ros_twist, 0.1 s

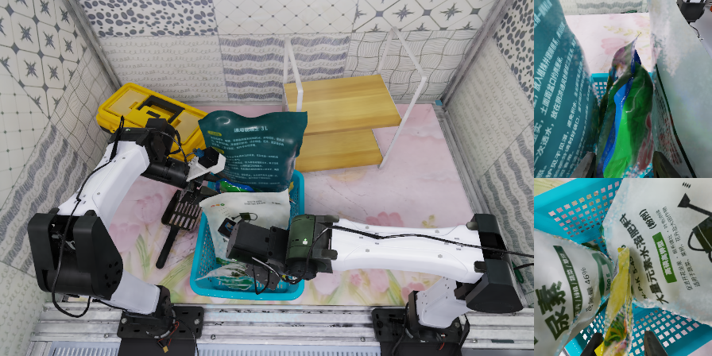R 103 58 176, 31 30 -90, 86 -49 13, 34. L 249 144 215, -6 -86 -50, -100 7 0, 46. Camera -127 25 842, 55 3 -84, 2 -100 -3

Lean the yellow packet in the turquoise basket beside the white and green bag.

right_twist: {linear: {x: -0.002, y: -0.098, z: 0.094}, angular: {x: 0.00, y: 0.00, z: 0.00}}
right_gripper: {position: 0.035}
left_twist: {linear: {x: 0.003, y: 0.087, z: 0.015}, angular: {x: -0.08, y: -0.01, z: 0.12}}
left_gripper: {position: 0.046}
